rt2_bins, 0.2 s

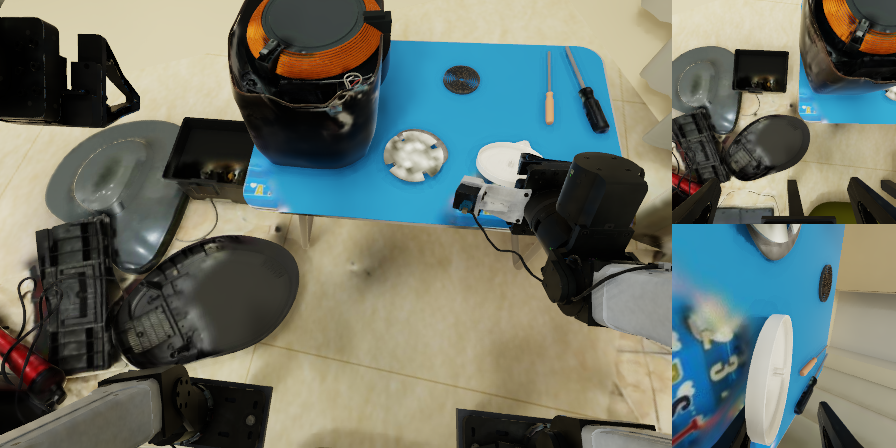R 374 -217 56, 84 3 -54, 54 1 84, 48. L 270 275 309, 47 0 -88, 1 -100 0, 95. Camera 62 3 560, 38 10 -92, 10 -99 -6

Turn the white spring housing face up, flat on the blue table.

0 128 128 128 129 128 128 15 128 128 128 128 128 128 0
